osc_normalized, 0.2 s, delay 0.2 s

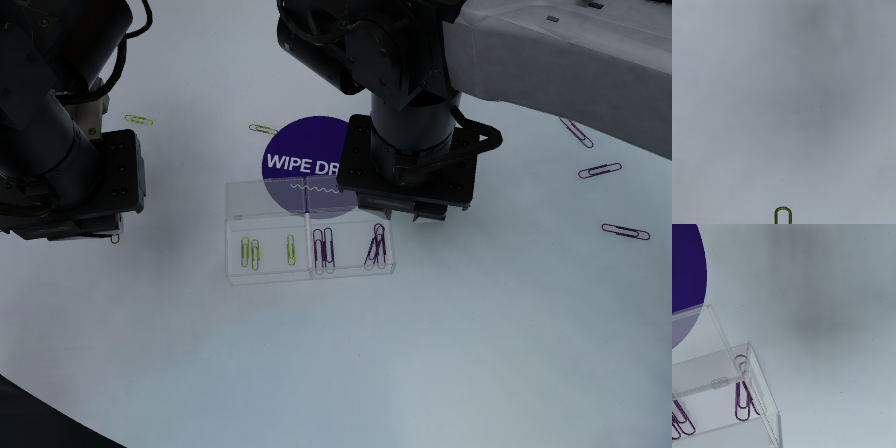R 256 -53 78, -6 -6 -100, -23 -97 7, 23. L 247 203 91, -1 0 -100, 13 -99 0, 7. Camera 55 18 567, 36 -2 -93, -4 -100 0

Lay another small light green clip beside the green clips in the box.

[0.041, -0.133, -0.001, -0.006, 0.001, -0.148, 0.53, -0.008, -0.176, 0.001, -0.002, -0.001, -0.031, 0.94]
